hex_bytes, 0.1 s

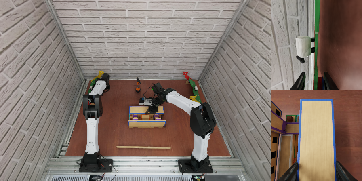R 82 791 464, -56 83 -1, -1 1 100, 63. L -360 820 645, -75 64 17, 65 76 1, 30. Camera 903, 0 78 63, 100 0 0

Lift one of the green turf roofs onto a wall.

800800800800800800C21800800800800800800AC8
